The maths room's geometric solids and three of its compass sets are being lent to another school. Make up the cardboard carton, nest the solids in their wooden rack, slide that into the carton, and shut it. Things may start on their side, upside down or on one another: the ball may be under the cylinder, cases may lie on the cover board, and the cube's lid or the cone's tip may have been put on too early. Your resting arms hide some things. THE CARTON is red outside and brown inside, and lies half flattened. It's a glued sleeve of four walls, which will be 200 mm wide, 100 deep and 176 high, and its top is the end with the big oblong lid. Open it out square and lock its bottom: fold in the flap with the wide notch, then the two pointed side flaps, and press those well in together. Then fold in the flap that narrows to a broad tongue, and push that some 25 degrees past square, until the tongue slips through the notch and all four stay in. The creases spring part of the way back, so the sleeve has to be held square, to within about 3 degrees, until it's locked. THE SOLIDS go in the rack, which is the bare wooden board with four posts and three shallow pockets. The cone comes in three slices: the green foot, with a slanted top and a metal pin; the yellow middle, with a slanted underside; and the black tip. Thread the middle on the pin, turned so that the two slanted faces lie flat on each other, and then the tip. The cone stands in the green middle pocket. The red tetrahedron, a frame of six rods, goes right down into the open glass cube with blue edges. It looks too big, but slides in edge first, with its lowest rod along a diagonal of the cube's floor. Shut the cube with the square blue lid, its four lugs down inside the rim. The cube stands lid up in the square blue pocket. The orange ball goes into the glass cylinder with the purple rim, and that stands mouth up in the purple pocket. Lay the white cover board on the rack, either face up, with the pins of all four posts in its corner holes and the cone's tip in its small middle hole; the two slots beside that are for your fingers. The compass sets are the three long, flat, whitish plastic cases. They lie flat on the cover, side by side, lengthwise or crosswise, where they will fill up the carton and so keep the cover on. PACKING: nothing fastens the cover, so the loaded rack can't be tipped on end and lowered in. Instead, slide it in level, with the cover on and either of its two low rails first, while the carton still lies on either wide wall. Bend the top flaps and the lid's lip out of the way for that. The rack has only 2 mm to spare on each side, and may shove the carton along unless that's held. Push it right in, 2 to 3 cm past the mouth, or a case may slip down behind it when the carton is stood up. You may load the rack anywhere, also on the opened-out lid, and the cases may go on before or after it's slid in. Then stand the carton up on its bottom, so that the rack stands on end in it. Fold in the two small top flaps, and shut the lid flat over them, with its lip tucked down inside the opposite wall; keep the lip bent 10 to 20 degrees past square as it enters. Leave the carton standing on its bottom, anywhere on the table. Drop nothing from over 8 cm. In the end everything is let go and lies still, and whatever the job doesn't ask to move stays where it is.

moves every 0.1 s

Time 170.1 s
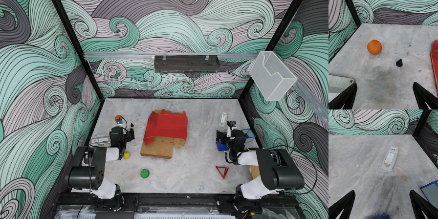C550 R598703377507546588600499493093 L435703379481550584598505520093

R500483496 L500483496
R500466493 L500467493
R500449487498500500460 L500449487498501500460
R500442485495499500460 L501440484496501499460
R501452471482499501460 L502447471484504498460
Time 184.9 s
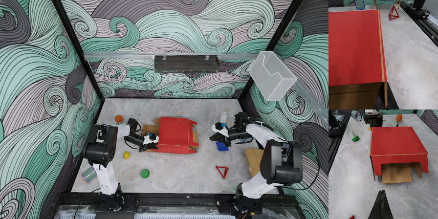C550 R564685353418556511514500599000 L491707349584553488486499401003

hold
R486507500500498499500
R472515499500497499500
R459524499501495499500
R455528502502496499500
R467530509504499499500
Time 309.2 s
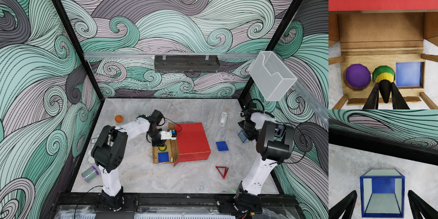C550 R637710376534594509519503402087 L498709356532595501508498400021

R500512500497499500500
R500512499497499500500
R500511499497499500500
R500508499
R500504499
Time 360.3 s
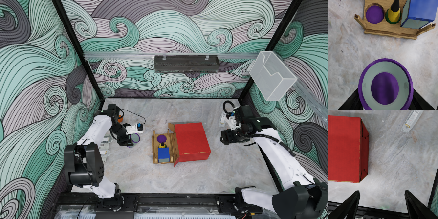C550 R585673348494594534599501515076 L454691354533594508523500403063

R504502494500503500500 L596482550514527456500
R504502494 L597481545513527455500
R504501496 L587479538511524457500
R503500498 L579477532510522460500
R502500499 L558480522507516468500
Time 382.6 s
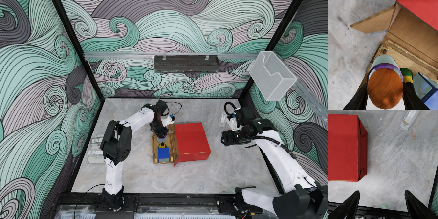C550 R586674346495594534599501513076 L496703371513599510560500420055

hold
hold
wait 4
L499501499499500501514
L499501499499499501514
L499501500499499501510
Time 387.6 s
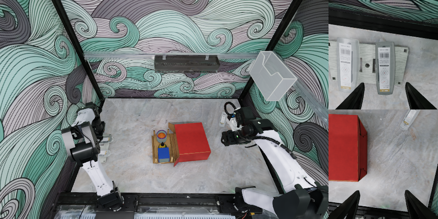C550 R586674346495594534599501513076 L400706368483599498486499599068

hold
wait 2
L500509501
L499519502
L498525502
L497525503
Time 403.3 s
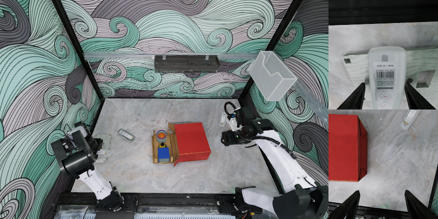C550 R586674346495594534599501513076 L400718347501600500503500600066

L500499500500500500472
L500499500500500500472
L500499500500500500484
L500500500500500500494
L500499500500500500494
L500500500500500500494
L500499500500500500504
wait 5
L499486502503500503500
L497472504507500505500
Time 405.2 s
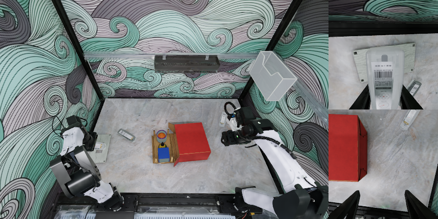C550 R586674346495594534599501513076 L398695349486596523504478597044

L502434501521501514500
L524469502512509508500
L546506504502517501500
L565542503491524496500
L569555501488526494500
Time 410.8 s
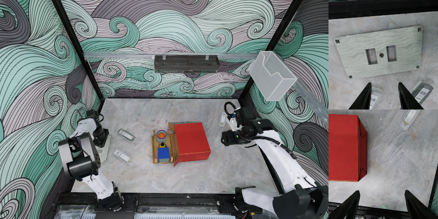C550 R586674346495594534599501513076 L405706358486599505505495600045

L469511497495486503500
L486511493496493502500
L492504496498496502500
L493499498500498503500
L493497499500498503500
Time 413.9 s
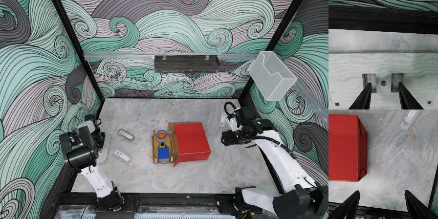C550 R586674346495594534599501513076 L398718358482598501494498600045

L500510498
L501510497
L501510496497501498500
L501510496497501498500
L501507497
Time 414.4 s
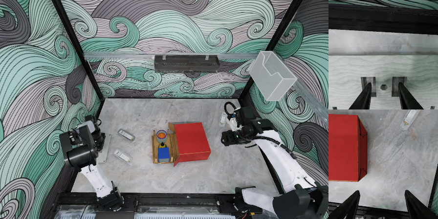C550 R586674346495594534599501513076 L398720357482598500494499600045

L501503498
L501501500
hold
hold
R505507517501504499500 L501500501501500500470
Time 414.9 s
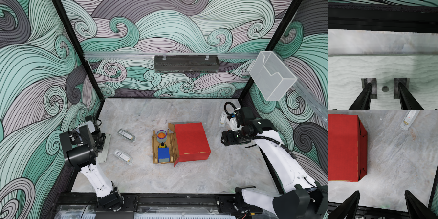C550 R586674346495594534599501513076 L398721357483598499495500600038

R509514534502508499500 L501500501501500500470
R516524556504513499500 L501499501501500500485
R520527571507517498500 L501499500500499500491
R523525580510519498500 L501499500500500500491
R524521585513520498500 L501499501500500500491
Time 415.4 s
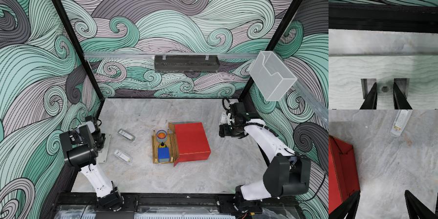C550 R591687365502595532600499497076 L398721357483598499495500600026

R526519587515521498500
R528520586514521498500
R529521584514521497490 L500485502504500501490
R530522582513521497490 L498471504507500503490
R528520573513520498494 L497453507513500506490
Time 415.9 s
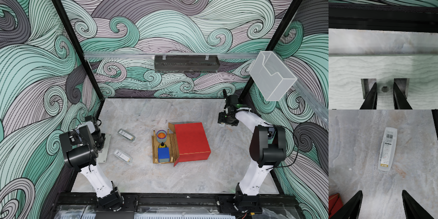C550 R601699395512591540596499473067 L398718357482598501495498600026

R527518565512519498500 L495436510517500508490
R522519548509514498500 L495433510518500509490
R517521535507510498500 L496439508517500508490
R512515520505506498500 L509455508510510506490
R508508513503504498500 L522466509505521505490
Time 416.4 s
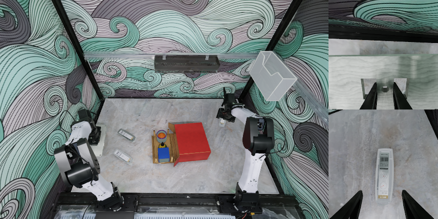C550 R606707409518588544592500462067 L397699360474594519497479598026

R506500510503503498500 L537475510499534504490
R506499509503503498500 L548479512496543504490
R506501507502503498500 L551481510495548505490
R505502506502503499500 L552482509495549505490
R504502505 L551481507496550505490
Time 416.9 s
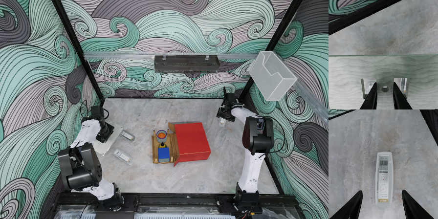C550 R607707411519587545592501460067 L417695362483596524550488586026

R503501503 L551481507497551505490
R502500502 L552480507498551505490
L552479508500551505490
L553478509501551505490
L553478509502551505490
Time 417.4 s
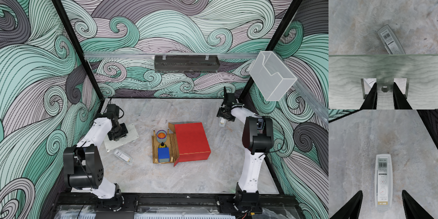C550 R608707411520586546591501459067 L439694362495597522592496540026

L553479508503551504490
L554482507503551504490
L554485505503551503490
L555488504502551503490
L555492504502551503490
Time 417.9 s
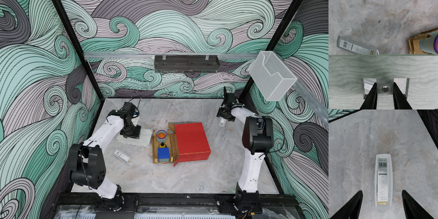C550 R608707411520586546591501459067 L459691361504598521597501477026

L555494503502551502490
L556494501503552501490
L556494500503552501490
L557494499504552500490
L557495498504552499490
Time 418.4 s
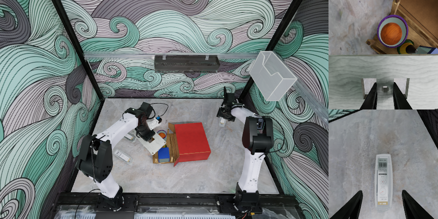C550 R608707411520586546591501459067 L480693359511598514564504424026

L555496497504550498490
L553495497505548498490
L545497497504540497490
L536498497502533497490
L523507499499521499490
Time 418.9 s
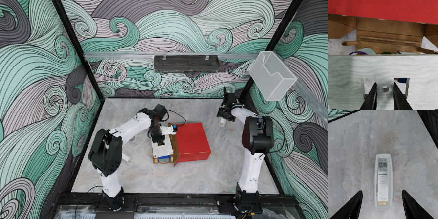C550 R608707411520586546591501459067 L495696356516598508519505402026

L514514501496513500490
L510510502496507500490
L509502502498504498490
L509493503501503496490
L508493503501503496490
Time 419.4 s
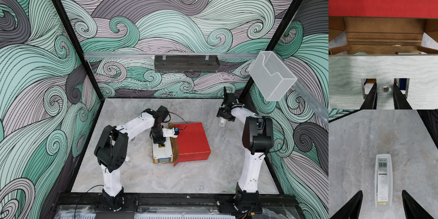C550 R608707411520586546591501459067 L496701356513599502513500401026

L508493503501503496490
L508492503501503496490
L508493503501502496490
L507494503501501497490
L504497501
L502499500
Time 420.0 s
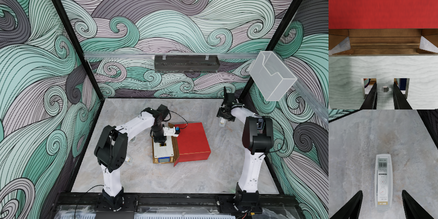C550 R608707411520586546591501459067 L498699357516599503510501401026

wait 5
L499503500500500501490
L499506499
L499508499499501502490
L498510499
L497511498497500503490
L497512498497500503490
L497511498498500502490
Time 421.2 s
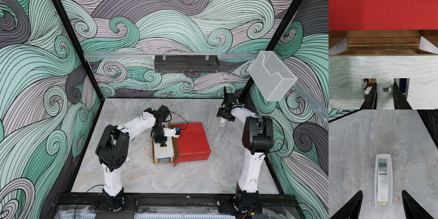C550 R608707411520586546591501459067 L498701356516599501510500400026

L497509499498500502490
L497508499
L497508499
L498508499
L498507499
L498507499
L498507499
L498507499
L498507499
L498502499
L498498499
L498495499501500500490
L500491500504500498490
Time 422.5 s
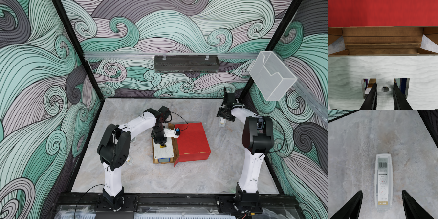C550 R608708411520586546591501459067 L498702356514599500510498401026

L500489500505500498490
L500489500504500498490
L500488500504500498490
L500488500504500498490
L500488500504500498490
L499488499504500498490
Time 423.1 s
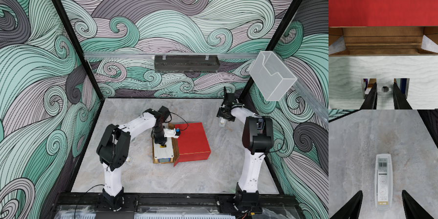C550 R608708411520586546591501459067 L498702356515599501510499400026

L500488500504500498490
L500489501503500499490
L500494501
hold
hold
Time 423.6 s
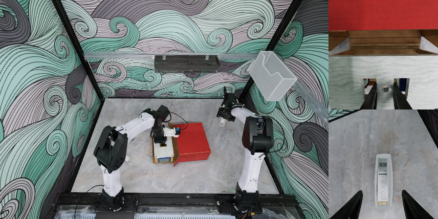C550 R608708411520586546591501459067 L498700356516599504510502401026

hold
L500503500
L500505500499500501490
L500507500
L500509500497500501490
L500510499497500501490
L500512499496500502490
L499513499496500502490
L499514499496500502490
L500512499497500502490
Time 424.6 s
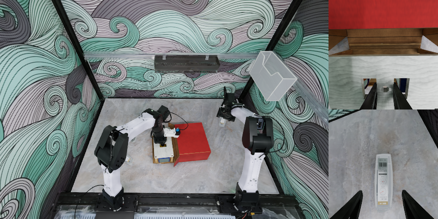C550 R608708411520586546591501459067 L498701356515599503510502400026

L500510499497500501490
L500510499497500501490
L500510500497500501490
L500510499497500501490
L500509499
L500505500
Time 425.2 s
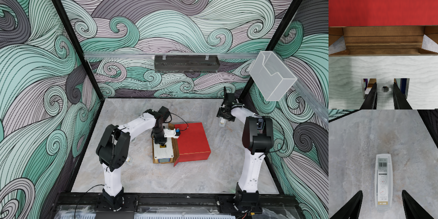C550 R608708411520586546591501459067 L498703356514599502510500400026

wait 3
R502509503
R505519505
R506525508
R506526511
R505522512
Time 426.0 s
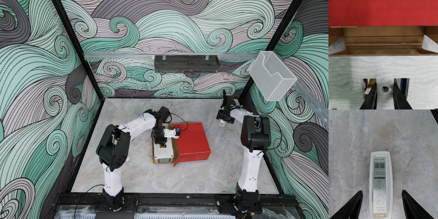C550 R609716412520588543591500458067 L498703356514599502510500400026

R503518514503499499500
R502509513504499499500
R501501512504499499500
R501496510504499499500
R501496508503499499500
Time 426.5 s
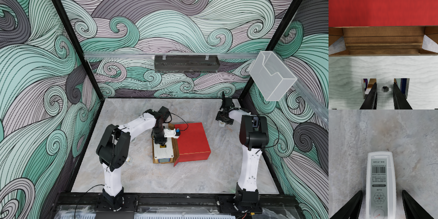C550 R610721413520588543591500458067 L498703356514599502510500400026

R501496508503499499500
R501496508503499499500
R501496507503499499500
R501496505
R501496504
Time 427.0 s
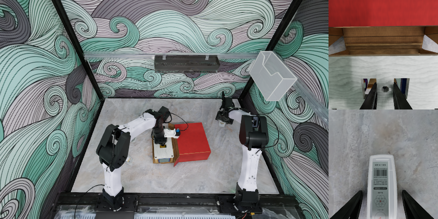C550 R610720415520587545591500459067 L498703356514599501510500400026

R501497503
R501498502
hold
hold
hold
hold
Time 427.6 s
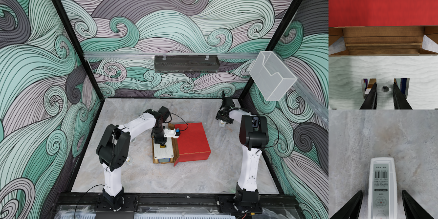C550 R610720415521586546591500459067 L498703356515599501510500400026

R500500499499500500471 L500500500500500501514
R500500499499500500471 L500500500500500501514
R500500499499500500484 L499499500500499501511
R500501498499500500493 L498494502
R500500498499500500493 L498492502
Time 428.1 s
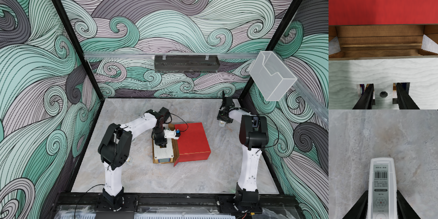C550 R610720416521586546591500459045 L498705356514599498509497400038

R500500498499500500493 L498492502503499500500
L499492503503499500500
L499493503503499500500
L499480503506499498500
L500467503509499496500
L497460504510495494528
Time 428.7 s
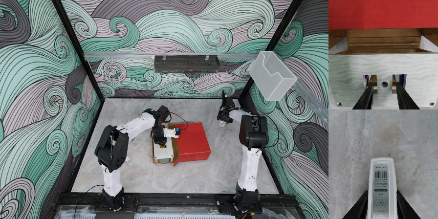C550 R610720416521586546591500459045 L498699356517598504509503400045

L493461505509491494528
R500487500502500500490 L487477508503483497515
R500473502505500500490 L481492510498477499500
R495451501506497500490 L472502515493467500500
R489430500508495499490 L466504517491460500500
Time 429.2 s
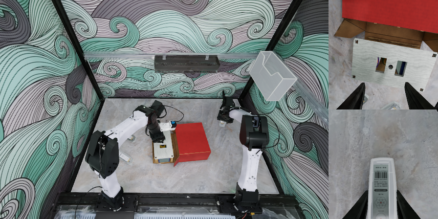C550 R610717414520587545591500459045 L493690359519597512532505406066

R476408497509489499490 L464504518491455500500
R464397494508483500490 L464505518491452500500
R449405488506477500490 L463507516490451500500
R439420481503472500490 L463508516490450500500
R441450475499472500490 L462509516489450501500
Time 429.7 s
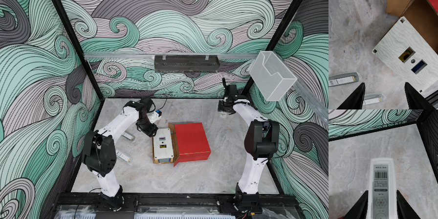C550 R597686411511583554598500480045 L479688365515598513579496439066

R447471474498474500490 L462511516489450501500
R445485472499472500490 L461513515489450501500
R440489469500470499490 L460513513490450501500
R427489461501463500490 L459512512490450501500
R417486458503459500490 L459511513490450501500
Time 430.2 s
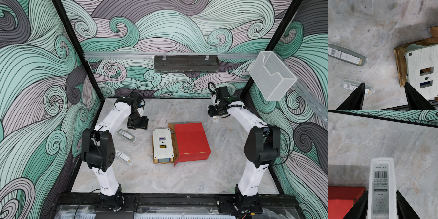C550 R574684399493587549599498517045 L465688371510599510599491496066

R414486454504456501490 L461511512491452502500
R414486452505455502490 L462512510491453502500
R417487450505455502490 L467513506491460502500
R418488448506455503490 L471513505492465502500
R420488445506455504490 L469519505492463502500
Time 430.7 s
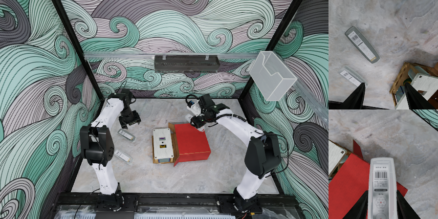C550 R542683379469587538574497567045 L453687376506599508589491545066

R422488442506455505490 L465524506492459503500
R430487447506459505490 L461539507491456503500
R438487451506463506490 L460550508492456503500
R450488457505469506490 L471555507494467503500
R457489461505472506490 L480557504495477503500
